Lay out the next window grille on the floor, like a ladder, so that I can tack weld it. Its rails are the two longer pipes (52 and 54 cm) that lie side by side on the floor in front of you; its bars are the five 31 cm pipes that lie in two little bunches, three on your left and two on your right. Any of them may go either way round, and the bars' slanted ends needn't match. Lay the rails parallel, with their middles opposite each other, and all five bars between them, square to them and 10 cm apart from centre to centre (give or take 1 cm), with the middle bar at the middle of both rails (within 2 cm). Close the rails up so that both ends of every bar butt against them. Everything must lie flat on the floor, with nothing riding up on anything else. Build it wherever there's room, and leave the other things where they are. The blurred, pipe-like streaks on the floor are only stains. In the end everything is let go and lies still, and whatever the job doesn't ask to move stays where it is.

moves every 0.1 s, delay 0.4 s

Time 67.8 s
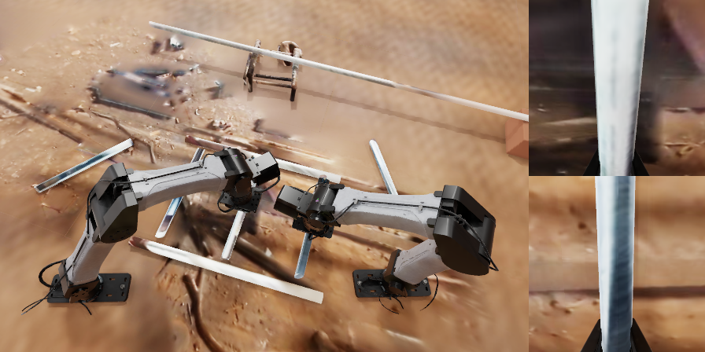C561 R536705325508597524596499471022 L488705337503600505596499471022

R500497500 L498496502
R499503499 L497501504503499502490
R499509497501499501490 L497506505503499503490
R500515497 L497512505503499503490
R501520496 L498517505503500502490
R501521497 L498518504
R499520499 L499517503
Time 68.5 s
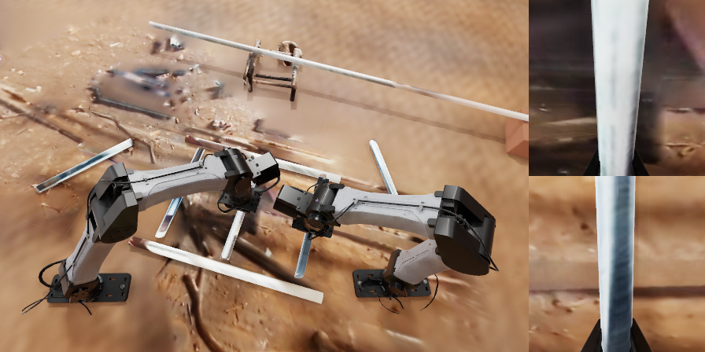C561 R536704325508597524596499472022 L487705337502600506596500471022

R499517500 L501514503
R499515500 L501512503
R500511500501501502521 L501508503502500500522
R500508500501501501521 L500505502501500501522
R501506499501501501519 L500503502501500501518
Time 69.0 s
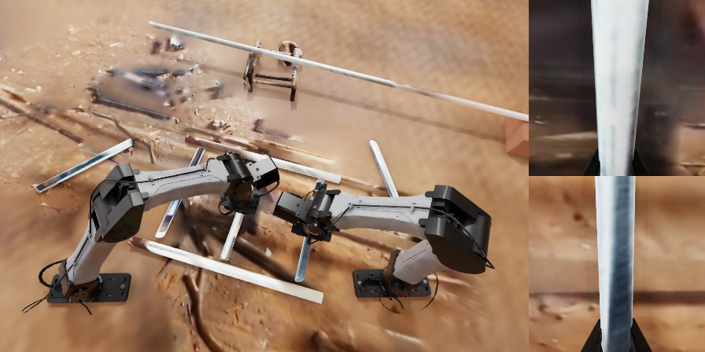C561 R536710324508597525596499474022 L486710338500600508596503472022

R502506498 L499503501
R503506497 L499503502
R504507496 L500503501
R504507496 L500503501
R504501496 L500494501
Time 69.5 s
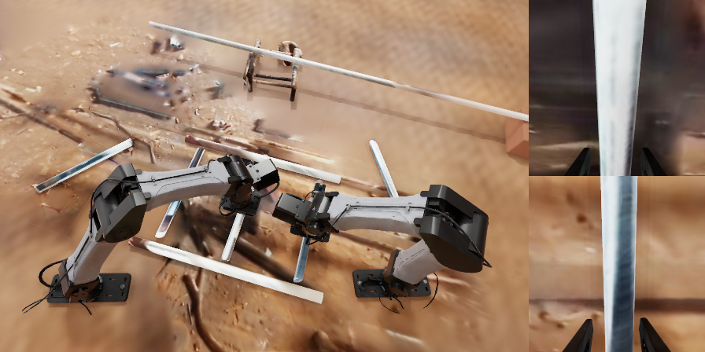C561 R535711325507596527597501474042 L487712338500600508596502472042

R505496496 L499484501
R505484496 L491468504501501501500
R504473496 L481455505501502501500
R508468501498500500500 L466458508500505501500
R515471503497499500500 L458460512501507499500
R523477504496498498500 L451469515501507499500
R520486502496498497500 L462482509500507500500
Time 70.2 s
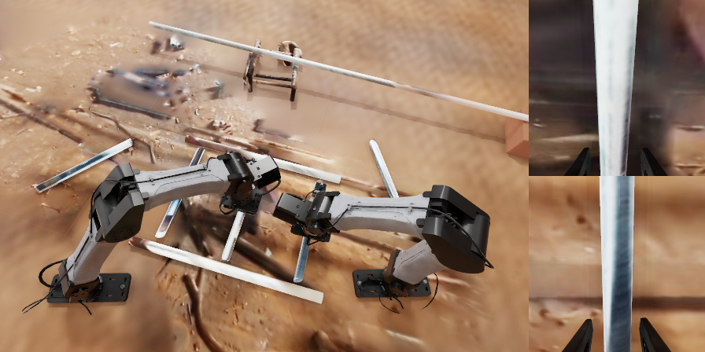C561 R535709325507596527597501474042 L487709338500600508596503471042

R521491504495496498500 L466491507500508500500
R523495507494495499500 L465495507500509499500
R528495511494495500500 L459494509500510498500
R521498504494495500500 L470489511501508496500
R521503502494493500500 L472488513502508496500
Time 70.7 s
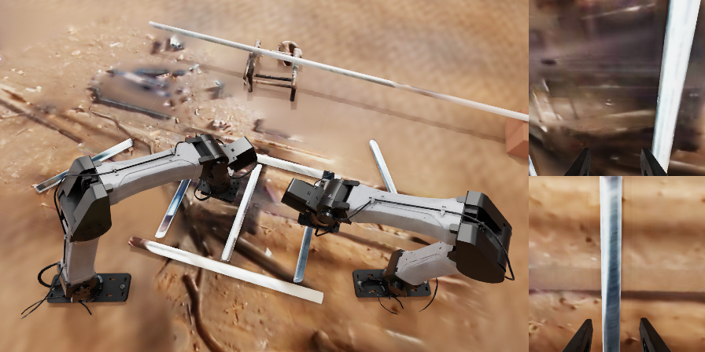C561 R539698328506596528597502476042 L472699343499600509594504467042

R523507503493492499500 L471491511502510496500
R529507507493493500500 L462494510501511497500
R520506504494493501500 L470493509501508497500
R518506503494492502500 L472491510502509496500
R518507505494491502500 L471492510502510496500
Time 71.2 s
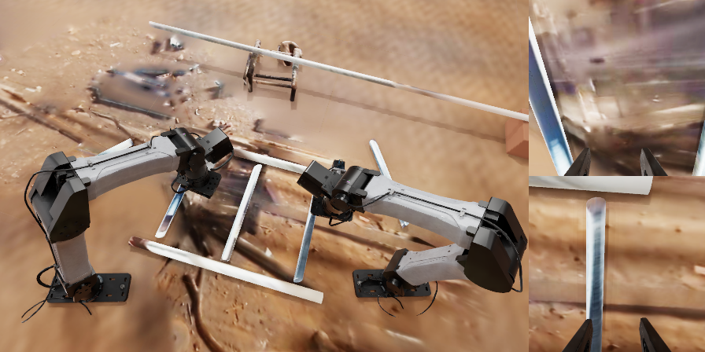C561 R548695334505596527598500480042 L457699347499600507591504459042

R523507509494492502500 L463494509501511496500
R515506505495493503500 L470493509501508497500
R514506505495492504500 L471493509501509497500
R515505507495491504500 L470494508501511497500
R521505511495492504500 L462495508501511497500
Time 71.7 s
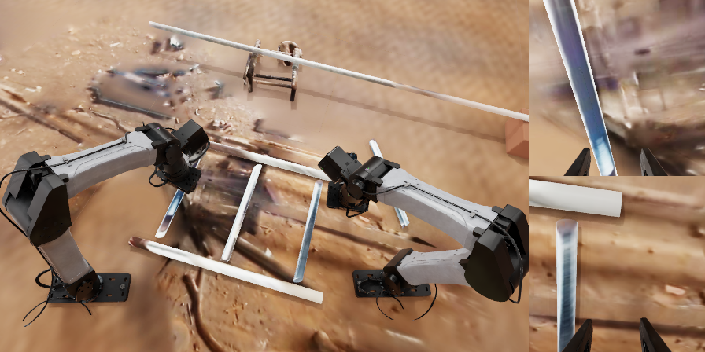C561 R557695339506597523599498484042 L444699350499600507588504454042

R512505507496492504500 L470494507501509497500
R511505508497491504500 L471493508502510497500
R512504511497491505500 L470494508502511496500
R518504516496492505500 L464495508501512496500
R510504513497493505500 L471494507502509497500
